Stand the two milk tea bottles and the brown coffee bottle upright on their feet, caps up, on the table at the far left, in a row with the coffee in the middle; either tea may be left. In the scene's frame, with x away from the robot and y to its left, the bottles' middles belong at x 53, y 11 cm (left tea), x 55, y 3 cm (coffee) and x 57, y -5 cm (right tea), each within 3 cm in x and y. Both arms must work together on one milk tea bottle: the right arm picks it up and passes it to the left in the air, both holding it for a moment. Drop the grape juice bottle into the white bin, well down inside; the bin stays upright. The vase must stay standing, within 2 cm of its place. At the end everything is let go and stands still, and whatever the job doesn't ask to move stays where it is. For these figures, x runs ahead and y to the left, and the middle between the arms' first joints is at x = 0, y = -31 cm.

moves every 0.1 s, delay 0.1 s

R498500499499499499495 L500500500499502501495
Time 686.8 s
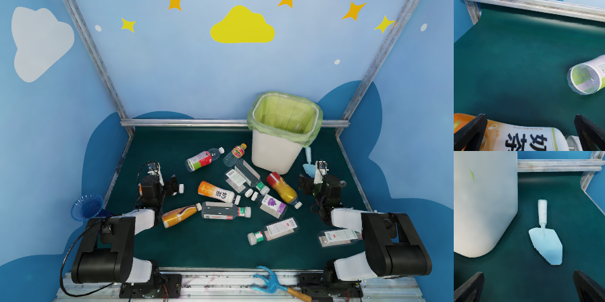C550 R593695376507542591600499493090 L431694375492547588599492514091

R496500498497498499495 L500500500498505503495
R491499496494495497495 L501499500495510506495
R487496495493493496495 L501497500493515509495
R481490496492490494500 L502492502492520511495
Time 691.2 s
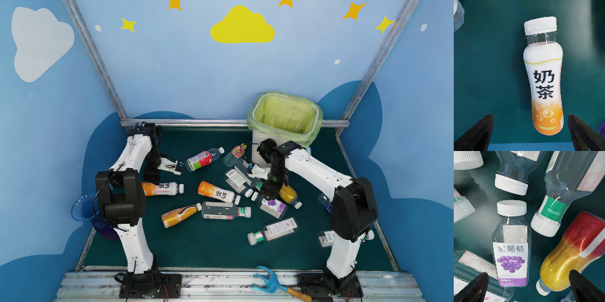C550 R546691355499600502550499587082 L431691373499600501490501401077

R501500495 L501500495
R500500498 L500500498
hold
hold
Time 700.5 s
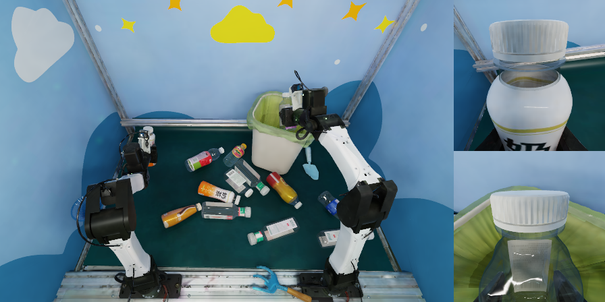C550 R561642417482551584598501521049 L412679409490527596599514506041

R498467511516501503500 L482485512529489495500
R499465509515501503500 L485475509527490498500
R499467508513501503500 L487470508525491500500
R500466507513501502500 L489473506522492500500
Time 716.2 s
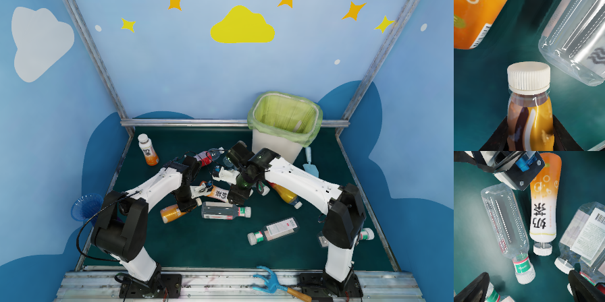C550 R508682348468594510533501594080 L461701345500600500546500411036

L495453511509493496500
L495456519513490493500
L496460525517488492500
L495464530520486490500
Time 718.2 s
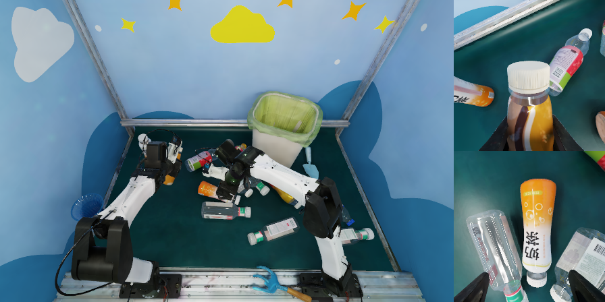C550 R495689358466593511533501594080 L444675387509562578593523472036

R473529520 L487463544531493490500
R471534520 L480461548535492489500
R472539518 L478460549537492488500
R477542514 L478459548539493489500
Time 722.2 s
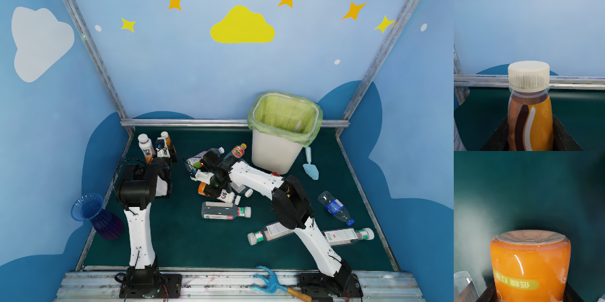C550 R482710366465593512535501594046 L429684417493492599600502508036

R500500499500500500487
hold
R500501500
R501500500
hold
R501492500500500500508 L500505500
R501484500 L500509500
R503470499 L500512500
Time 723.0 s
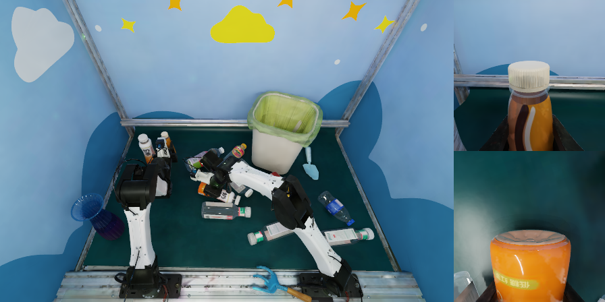C550 R482710365466593512535501594046 L429684417493492599600502508036

R504455499 L500514500
R505449498 L500514500
R512446496499502501500 L500508500
R519446493498503502500 L500503500
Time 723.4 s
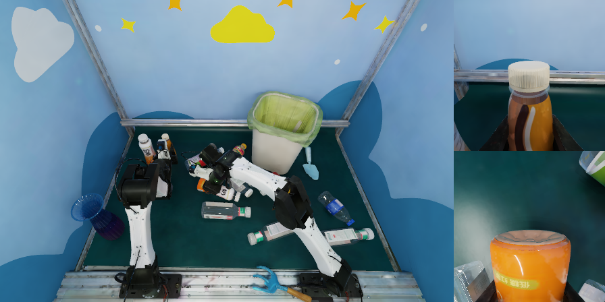C550 R482700366465593512535501594046 L429687417492494600600502508036

R524443491497504502500 L500502500
R519446492498503504500 L500503500
R512446497496509509500 L500503501
R507449500493515513500 L500503501
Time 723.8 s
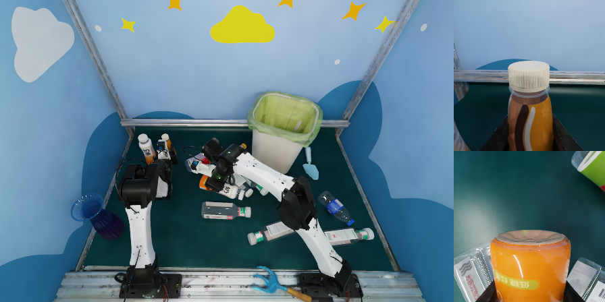C550 R486692363466594510537503593046 L429687417492493599600502508036

R501453502489519516500 L500503501500500500531
R497454503488521518500 L500502500500500500531
R494455504488522519500 L501502500500500500518
R491455504488522520500
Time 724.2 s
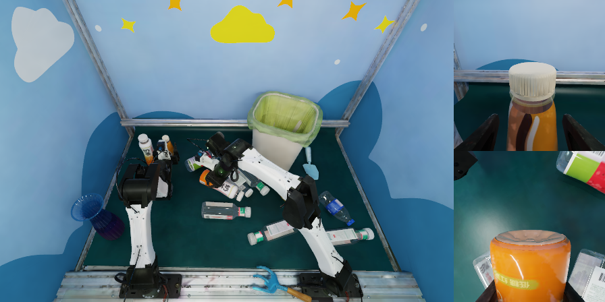C550 R486686363458591507553519582046 L429688417492492599600502508066

R489454505489522521500 L501499494497500499500
R488455506488522522500 L501495488494500499500
R490458506488521521500 L503489474489501499500
R491461507488520520500 L504481464485501499500
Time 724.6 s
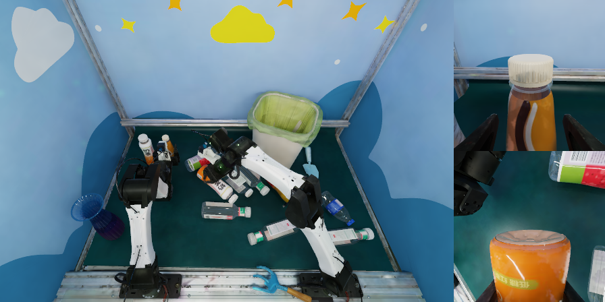C550 R482682364448585506565534568046 L429689416492496600600502508067

R493465506490516517500 L504477467488502499500
R493464506491514516500 L509479467492505503519
R494463505491514517500 L513491465493509506519
R495463505491513516500 L516499463492512507510
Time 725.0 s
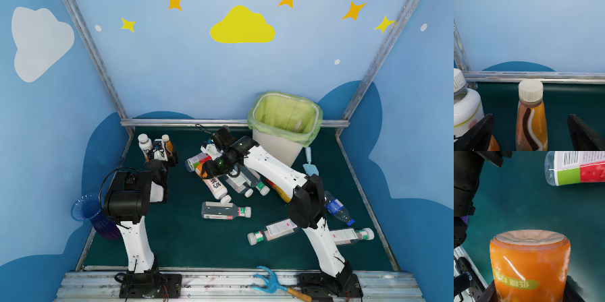C550 R480679365440580506571549551046 L430679406493501600600503507080

R495461506489514518500 L520490464499516510500
R493458508488515520500 L524481464505519512500
R493458508486516521500 L524478462509521514500
R492457507485516521500 L524473461512522515500
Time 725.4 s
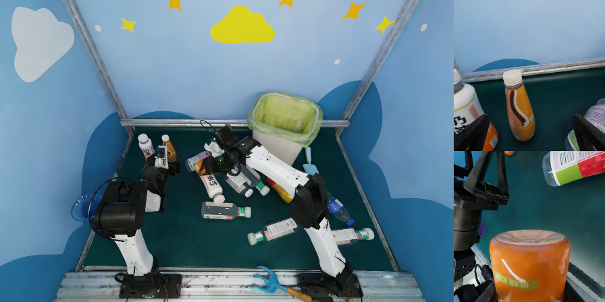C550 R477677366432573505571564529046 L437677394510503599599514490085

R492455507484515522500 L525466461515523516500
R492455507483515522500 L527464460516524516500
R493455507482514522500 L528466458516524516500
R494454507482513522500 L529469457515524516500
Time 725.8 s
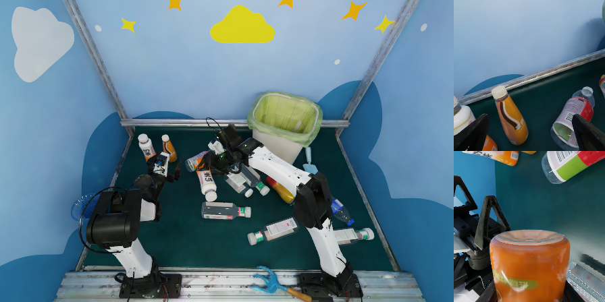C550 R475674367425566504566575507046 L442669385528494596593527475085

R495454506481512521500 L529472456514524516500
R496454505481511521500 L529474456513524517500
R497454505481510521500 L528477455512524517500
R498455505481509521500 L528481455511524516500
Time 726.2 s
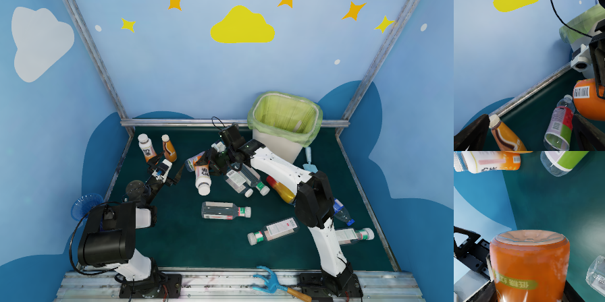C550 R473671369417556502555581480046 L450658374549484586580546462085

R499455505481508520500 L527488457508523515500
R500455504483506519500 L524494461505521514500
R501456503487504517500 L519499468502517511500
R501457502491503516500 L515503473500514509500
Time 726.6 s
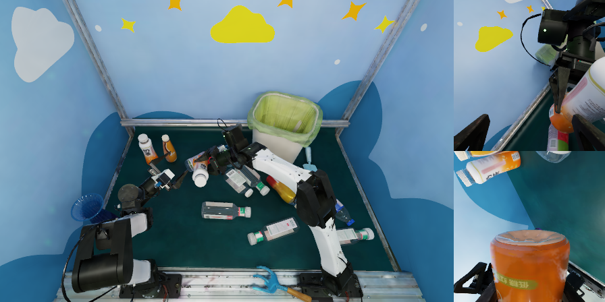C550 R472670370411546499542579455046 L458649362569481570562565456085

R502458502493502514500 L512506478498512507500
R503459502495502513500 L509506482497510506500
R504460502497502512500 L506505485496508504500
R505463502499501511500 L504505488496506503500
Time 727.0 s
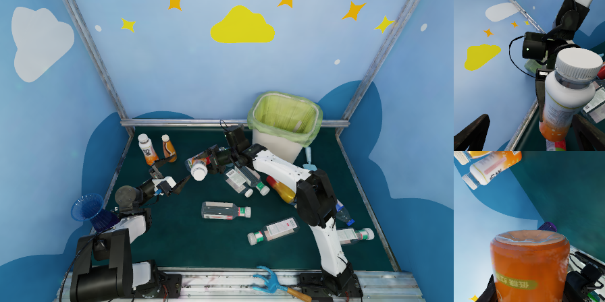C550 R471667370408539497534575443046 L462647356578483560551572454085

R505464501501501510500 L502505491496504502500
R505463501502500510500 L502505492496504502500
R505464502502500509500 L502504492496504502500
R505464502501500509500 L502503492496504502500
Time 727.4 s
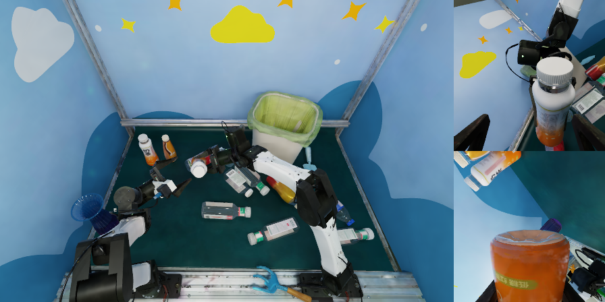C550 R470667370407536497530572438046 L463646353582484555546575453085

R506465502502501509500 L501502493496503502500
R506466502504500508500 L500503496495502501500
R506468501505500508500 L498504498494501500500
R506467501506500507500 L497505500493500499500
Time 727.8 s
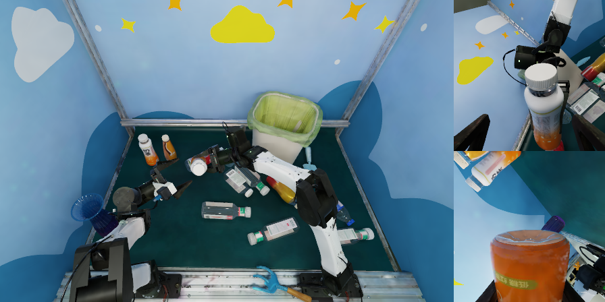C550 R470666371406534496528570435046 L465645350584485552542578453085

R506468501506500507500 L497505500494500499500
R506470501506499506500 L497505501494500499500
R504478501505499504500 L497504501494500499500
R501492500502499502500 L498504501495500499500
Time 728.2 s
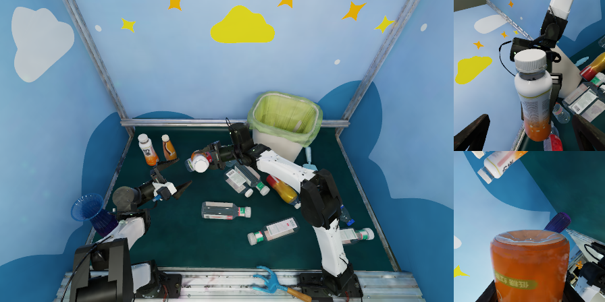C550 R472659371404529498524574438046 L464646350584486552542577452085

R499502500 L499503500496500499500
R498504500 L499502500497500499500
R498505501 L499502500
R499505501
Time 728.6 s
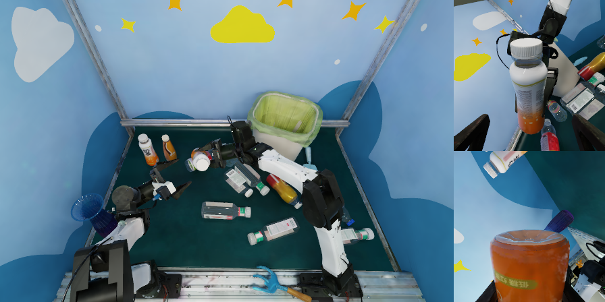C550 R472656371404527498523576439046 L464647351584488553543575450085

R499505501
R499505501
R498504501
R499505501
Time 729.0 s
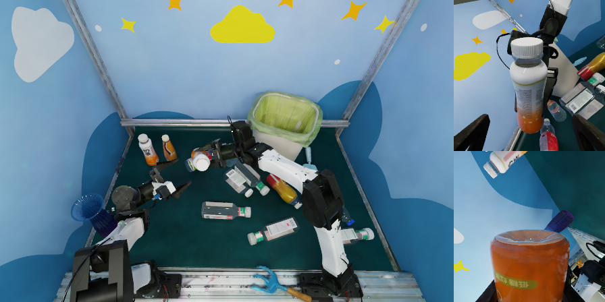C550 R472656371404527498523576439046 L464647351584488553543575449085

R499504501
R499504501
R499504501
R499504501
R499504501
R499503501
R499502501
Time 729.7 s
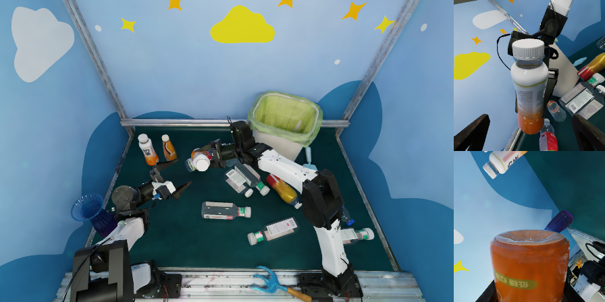C550 R472657371404528498523576439046 L464647351584488553543574449085

hold
hold
hold
hold
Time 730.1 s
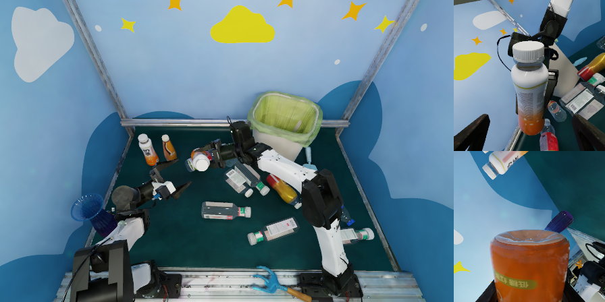C550 R472657371404528497523575439046 L464646351584487553543575449085

hold
L501504507499501499500
L503506513499501498500
L513504520499502498500
L522495521
L522486519504500499500
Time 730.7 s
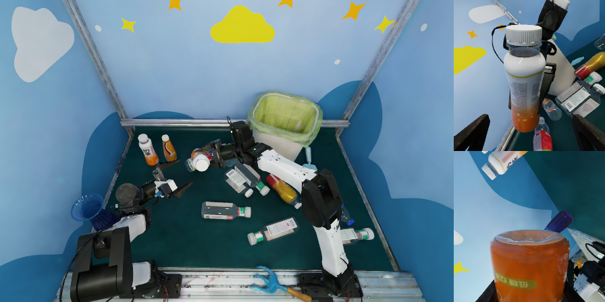C550 R472658371404528497524575439046 L466651354585489551543571445085

L517488519504497500500
L514493519501496500500
L513495518501496500500
L511495517501497500500
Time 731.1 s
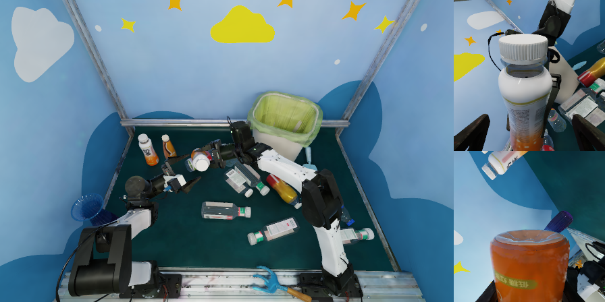C550 R472658371404528497524575439046 L473648358586487550542573446085

L509495515501497500500
L507494513501497500500
L507493511502497501500
L508493511502498501500
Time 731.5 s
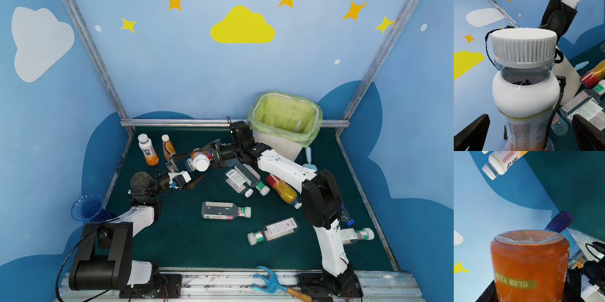C550 R472658371404528498523575439046 L475648360585487551543572446085

L509493511
L508494510
L506495508
L504495507
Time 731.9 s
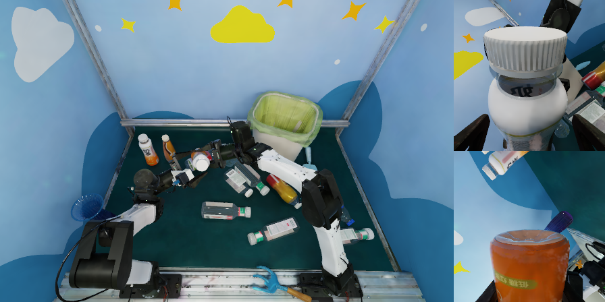C550 R472658371404528498523575439046 L477648362585488551543572446085

L503494506
L502493505
L503493505
L503493504503499500500
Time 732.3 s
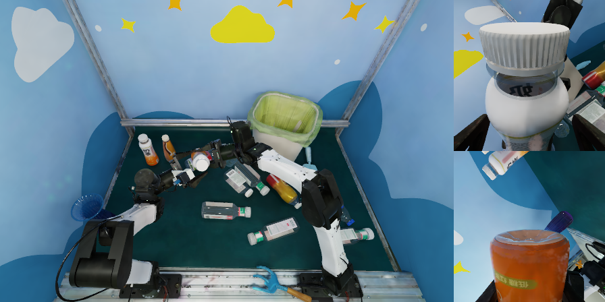C550 R472658371404528498523575439046 L477648362585488552543572446085

L502494504
L501498502
hold
hold
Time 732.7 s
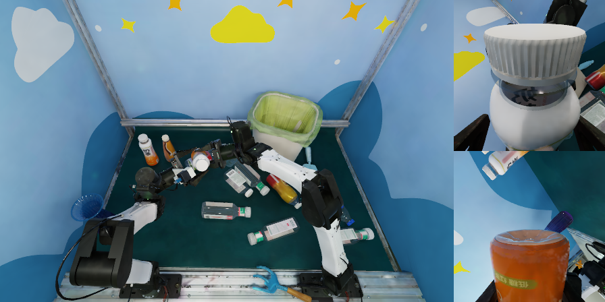C550 R472658371404528498523575439046 L478647363584487552544573447085

hold
R500500500500500500490 L500498500501500500460
L500499500501500500460
L500499500500500500461
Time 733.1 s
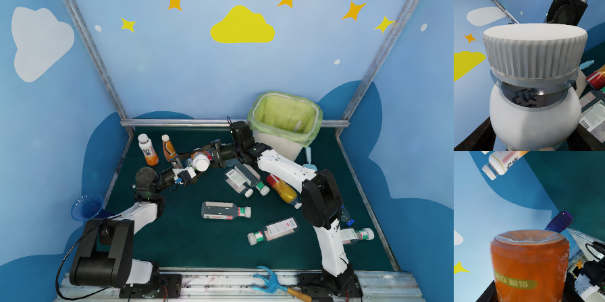C550 R472657371404528498523575438046 L478647363584487552544573447057

L499499500500500500480
L499499500500500500486
L499499500500500500486
L499499500500500500486
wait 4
R501501499500500500508 L500499499500500500508
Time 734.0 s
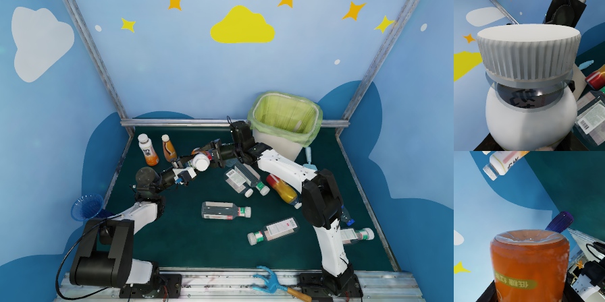C550 R472657372404528498523575438046 L478647363584487552544573447042

hold
hold
hold
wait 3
R501501499500500500539
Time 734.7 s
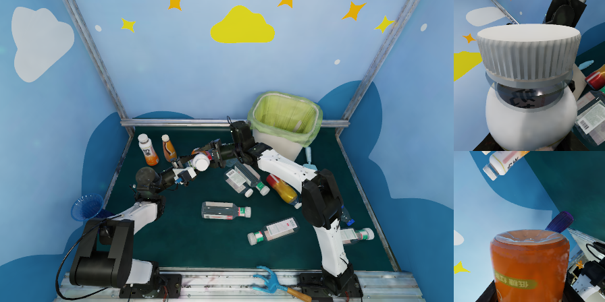C550 R472657372404528498523575438046 L478647363584487552544573447042

R500500499501500500539
R500498500501500500521
R500495500
R500495501
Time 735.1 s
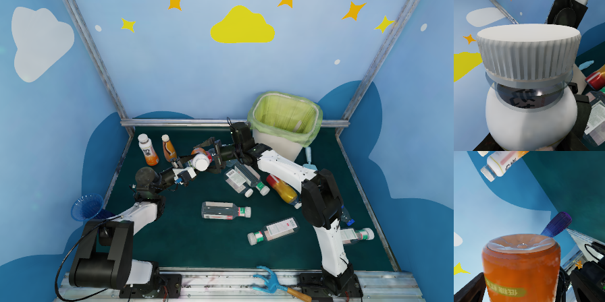C550 R472659371404529498524575438084 L478646363584487552544573447042

R500495500
R500495500
R500496500
R506494501
R511493501
R524489500 L499502505498498499500
R537486500 L497503510497496497500
R546483500 L492506521492491494500
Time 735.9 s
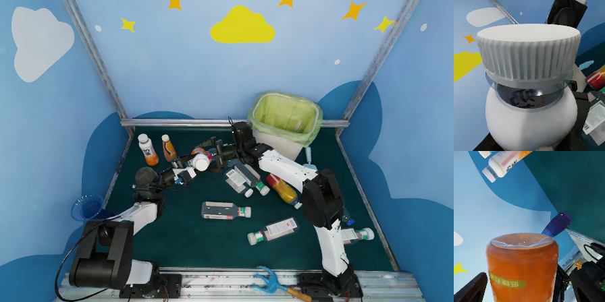C550 R475658372404529499523575439084 L478646363584487552544573447043

R547481498 L487509532488487491500
R536487494 L484511540485484489500
R526493491498496500500 L482512544483482487500
R514500490497496500500 L480513546482480486500
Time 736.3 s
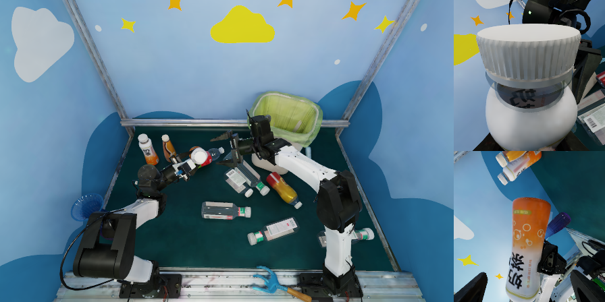C550 R488652375404527502521577440084 L475649372577487563555564446043

R507503490496497499500 L479515546482479485500
R504503491497497499500 L478516546482479485500
R504501493497498500500 L477517546482479485500
R504499493 L482513533487484489500
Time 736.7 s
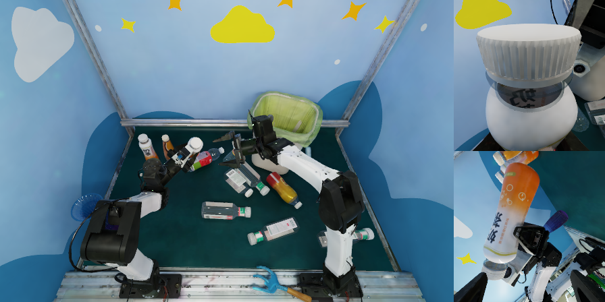C550 R490652373404528500522577440084 L468653387559491580574545451043

R504499494 L483513532488484489500
R503498496 L482514534487483489500
R502498497 L486512528490487491500
R502500498 L483514531489485491500
